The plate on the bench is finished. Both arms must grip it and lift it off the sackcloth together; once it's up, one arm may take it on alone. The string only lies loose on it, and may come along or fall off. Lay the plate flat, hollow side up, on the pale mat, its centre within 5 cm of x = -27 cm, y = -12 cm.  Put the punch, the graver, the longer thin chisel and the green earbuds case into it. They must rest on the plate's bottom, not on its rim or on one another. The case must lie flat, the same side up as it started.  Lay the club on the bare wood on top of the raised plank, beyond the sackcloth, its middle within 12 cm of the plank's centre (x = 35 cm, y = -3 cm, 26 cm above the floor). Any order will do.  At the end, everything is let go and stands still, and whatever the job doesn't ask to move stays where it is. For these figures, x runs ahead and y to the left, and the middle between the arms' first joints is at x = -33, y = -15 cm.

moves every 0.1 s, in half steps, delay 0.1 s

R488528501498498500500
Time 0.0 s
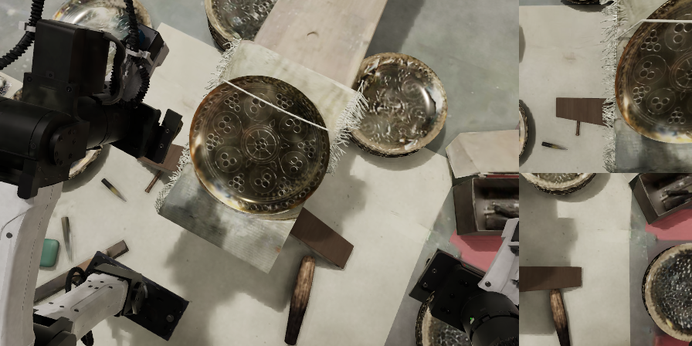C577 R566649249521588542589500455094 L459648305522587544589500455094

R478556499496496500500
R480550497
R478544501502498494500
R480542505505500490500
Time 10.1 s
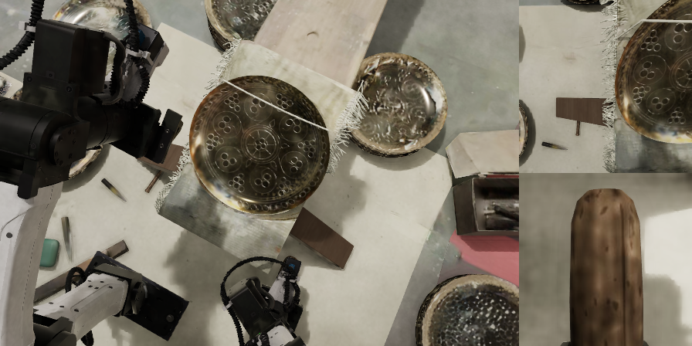C577 R510748237517593534592497460035 L459648305522587544589500455094

R547426479502536500500
R560428491504534498500
R572434500506532496500
R575440520506524492500
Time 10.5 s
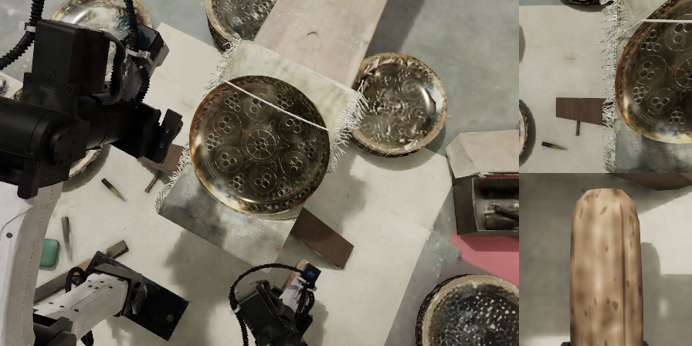C577 R515737237518592535583505444035 L459648305522587544589500455094

R570440538508514492500
R557438559510502491500
R548438569512492491500
R534442570512486493500
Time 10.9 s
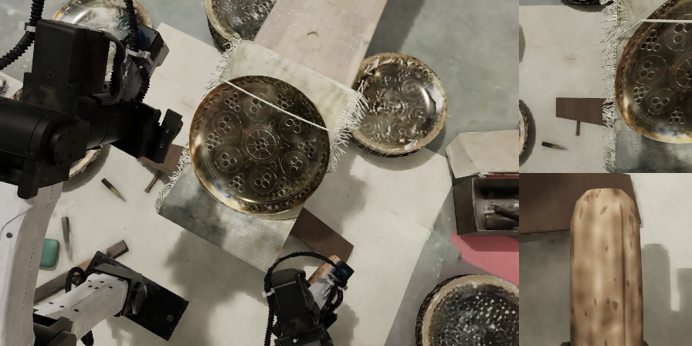C577 R526729242526590535574505433035 L459648305522587544589500455094

R528444577512482495500
R525444581512478497500
R525442589512478497500
R516452575512480497500
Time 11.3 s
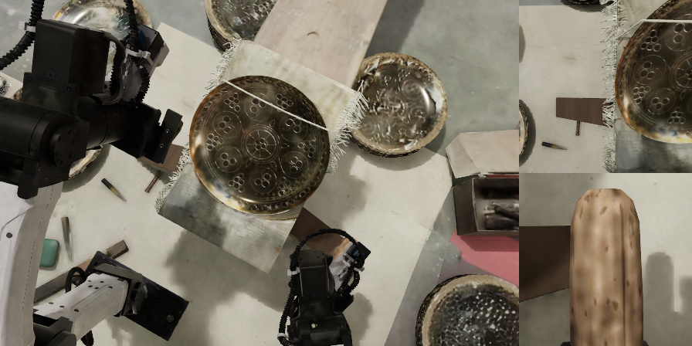C577 R533722251528588539575505435035 L459648305522587544589500455094

R515452581514478499500
R515448587516478499500
R522442601518478499500
R515444591520480499500
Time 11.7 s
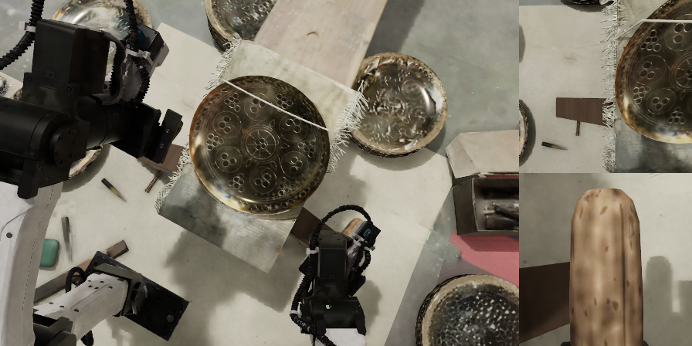C577 R537718259526588540579505439035 L459648305522587544589500455094

R515442593522478497500
R519442595520478497500
R524438607522478497500
R519442595522480497500
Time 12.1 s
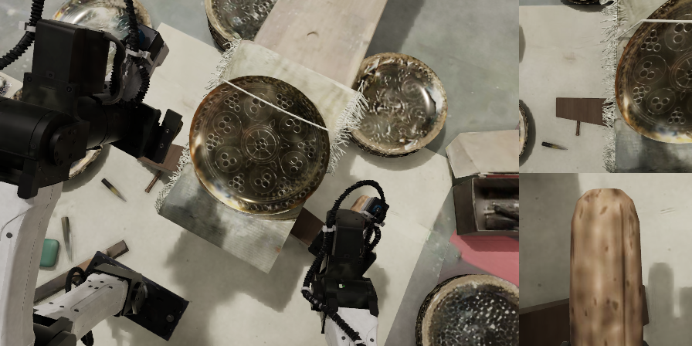C577 R541713270525586545582506443035 L459648305522587544589500455094

R517440595524480497500
R519438595522478495500
R526432609524478495500
R521436595524480495500
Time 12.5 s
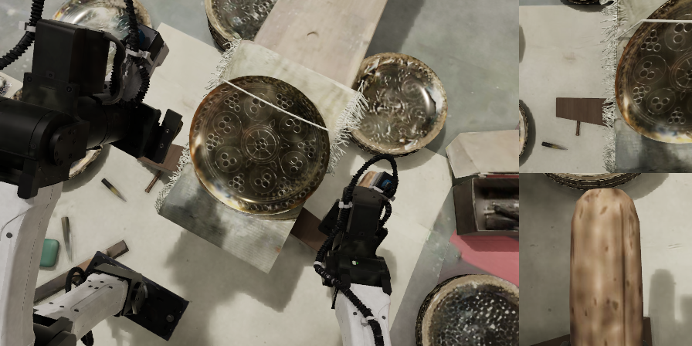C577 R545709280523584549585506448035 L459648305522587544589500455094

R521438593524478495500
R521438595522478495500
R526432607524476495500
R521436593524480495500
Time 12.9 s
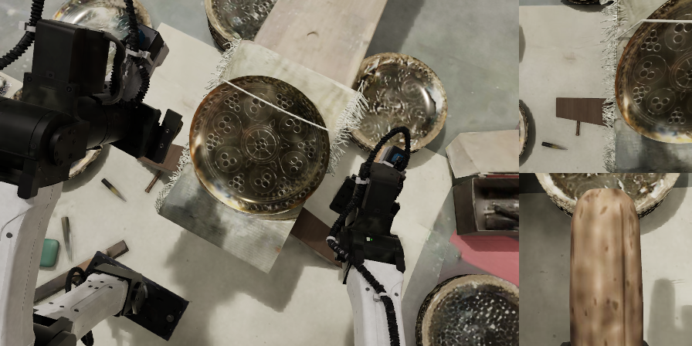C577 R549704291522581554588507454035 L459648305522587544589500455094

R519436589522480495500
R519436591522478493500
R524432605524476493500
R521438585522480493500
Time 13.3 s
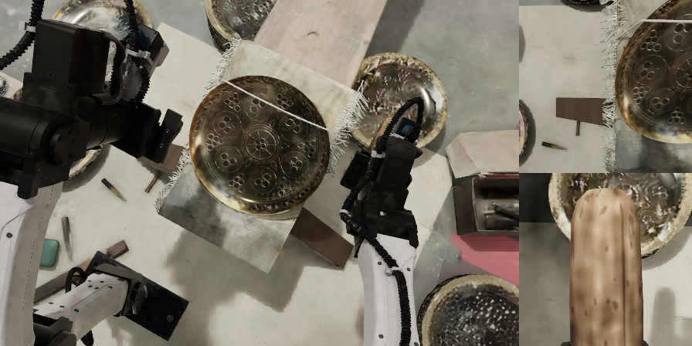C577 R552699303521578559591507459035 L459648305522587544589500455094

R519440583522480493500
R519438587522478493500
R522432601524478493500
R519438583522480493500
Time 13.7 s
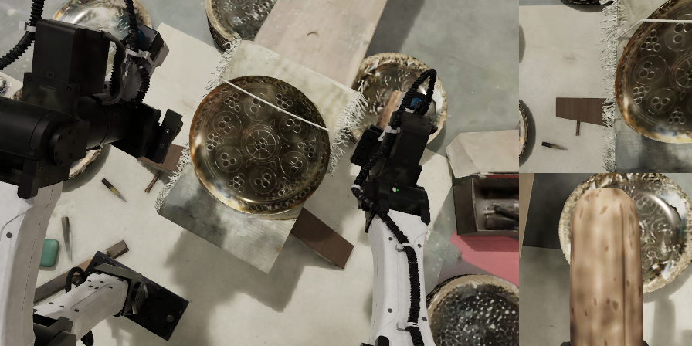C577 R556694314519574564593506465035 L459648305522587544589500455094

R517438581522480493500
R513438585520480493500
R516434601524480493500
R513440583522482493500
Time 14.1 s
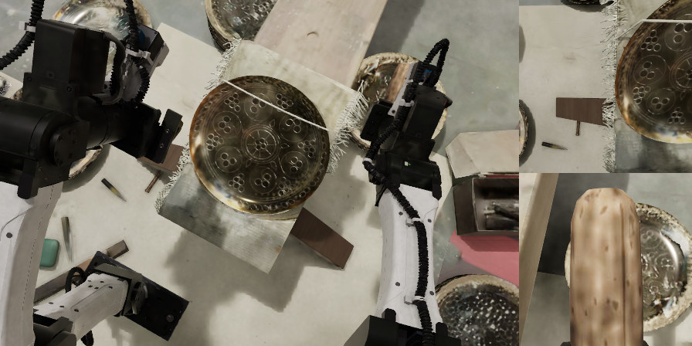C577 R559689325518570569595506470035 L459648305522587544589500455094

R507442580522484495500
R503442584522484495500
R502436600526484495500
R497442580522486495500
